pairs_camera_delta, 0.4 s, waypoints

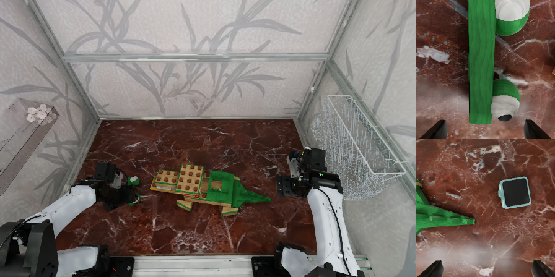R 292 175 770, 1 26 96, 100 0 -1, 79. L -327 251 868, 17 40 90, 93 -36 -1, 70. Camera 876, -1 -64 -77

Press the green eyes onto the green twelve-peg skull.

R: position x=+0 y=+0 z=+0 rotation rx=+0.0 ry=+0.0 rz=+0.0 grip=-1 | L: position x=-22 y=-91 z=+35 rotation rx=-22.8 ry=+10.1 rz=+1.2 grip=-6
